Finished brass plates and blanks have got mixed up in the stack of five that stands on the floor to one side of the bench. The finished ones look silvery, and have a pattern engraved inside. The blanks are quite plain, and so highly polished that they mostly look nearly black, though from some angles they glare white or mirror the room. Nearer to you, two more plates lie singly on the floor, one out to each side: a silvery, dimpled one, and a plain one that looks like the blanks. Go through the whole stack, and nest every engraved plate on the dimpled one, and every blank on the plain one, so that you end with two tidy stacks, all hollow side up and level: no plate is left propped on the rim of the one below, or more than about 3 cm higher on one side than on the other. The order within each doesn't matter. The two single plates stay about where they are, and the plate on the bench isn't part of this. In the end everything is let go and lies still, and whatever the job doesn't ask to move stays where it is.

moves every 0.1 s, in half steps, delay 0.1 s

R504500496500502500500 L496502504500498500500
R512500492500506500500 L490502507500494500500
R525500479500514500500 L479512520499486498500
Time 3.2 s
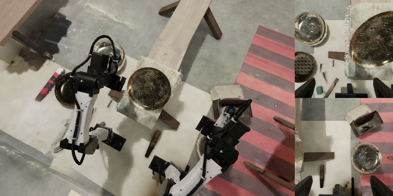C575 R570689271522587543589501453094 L461690327521589542589500455094

R539500467500522500500 L467522532499480498500
R554500451500530500500 L460538545499470494495
R559500444500532500500 L461548555500464491495
R559500435500536500500 L463554561502456486491
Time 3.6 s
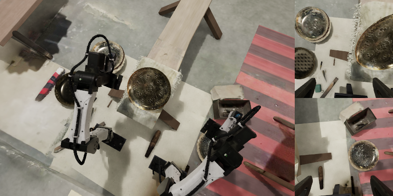C575 R575689267526587541584501445094 L456693330517589541593499462092

R557500431500536500500 L465552564504452482493
R552500429500536500500 L465548564505448479490
R550500426500536500500 L467546564507448479493
R545500424500536500500 L470544562507446479490
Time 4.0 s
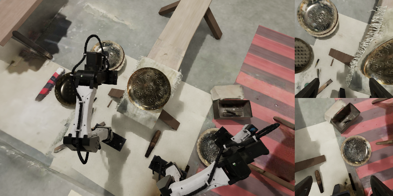C575 R585689256534587535570501429094 L450703336513590542598493484081

R541500421500536500500 L473542558506446477493
R536500419500536500500 L472540556506444477490
R533500419500536500500 L470540553508444476493
R528500417500536500500 L470540551508444476490
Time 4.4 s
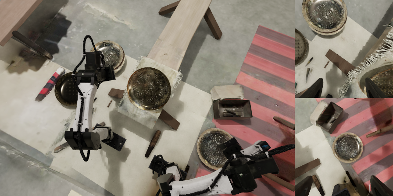C575 R592689243540587527554501416094 L446712342511589545598483509069

R525500416500536500500 L470540551508444476493
R520500414500536500500 L470540551508444476490
R514500412500536500500 L470540548508444476493
R511500414500534500500 L470542547508444476490
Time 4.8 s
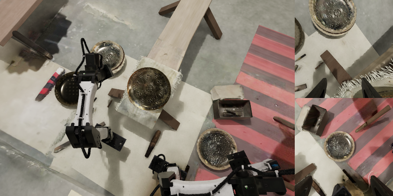C575 R597689229545587518536501407094 L442719347509588547590473534056

R507500416500534500500 L468540547508444476494
R503500429500528500500 L467542546508442476491
R500500442500524500500 L466542544508442476494
R499500467500514500500 L466544544507442479492
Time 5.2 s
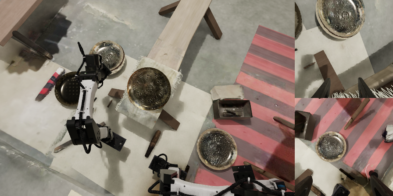C575 R598689214548587508515501401094 L439728352507587549572461558043

R498500483500506500500 L464546545507442479495
R499500494 L464550545509442478493
R500500496 L462552541509442478500
R500500496 L463554543509442478495
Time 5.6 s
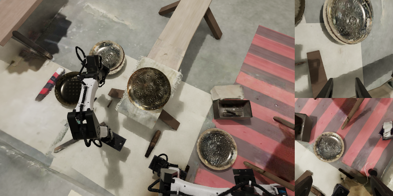C575 R598689212548587506512501401094 L435737357504586551550454574035

R500500496 L464556545509442478500
R500500496 L465562547510442479500
R500500496 L467568546510442479500
R500500496 L468570547511446481500
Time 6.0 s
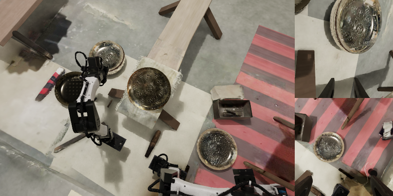C575 R598689212548587506511501401094 L432747361501586551524450583031

L470570548509450482500
L475546539510464488500
L479538538510472493500
L479532535509476496500
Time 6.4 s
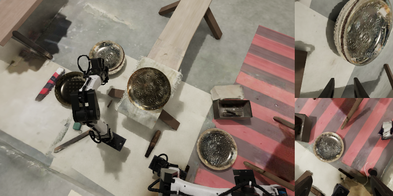C575 R598689211548587506511501401094 L430758366499586552503448586031

L480538532507480496500
L481536525504482498500
L482526527504486500500
L482518527505488502500
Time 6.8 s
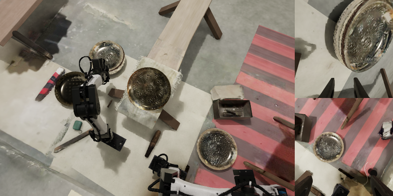C575 R598689211548587506511501401094 L430764369498585552495448585031

L484516526506492504500
L485512528506492504500
L485508528506494504500
L485508528506494504500
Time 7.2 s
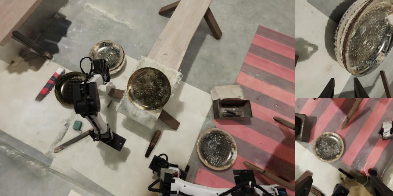C575 R598689211548587506511501401094 L429768370498585552492448585031

L485506528506494504500
L485500528506494504500
L484496526506494504500
L485492523506494504500
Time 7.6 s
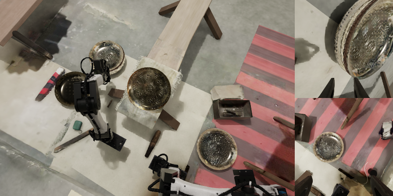C575 R598689211548587506511501401094 L429770371498585552491448585031

L486494521506494504500
L486494521504496504500
L486494521504496504500
L485496519504496504500
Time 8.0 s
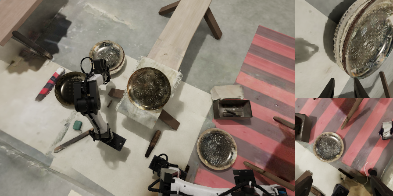C575 R598689211548587506511501401094 L429770372497585553491447584031

L487496518504494504500
L486496516504496504500
L486498516504496504500
L486498516503496505500
L487498515502496504500
L487498515502496504500
L487498515502496504500
L487498513502496504500
L487500513502496504500
L487500511502496504500
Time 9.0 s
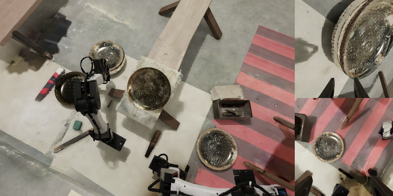C575 R598689211548587506511501401094 L429769373497584554491446584031

L488500508502496504500
L488498508502496504500
L489498510502496504500
L489498510
L489498510
L489498510
L489498510
L490498507
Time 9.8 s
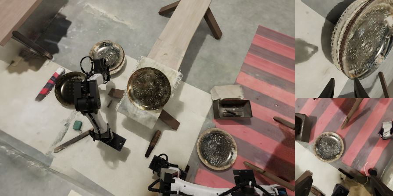C575 R598689211548587506511501401094 L429769373496584554491446584031

L493498504
L495498503
L496500502
L497498504
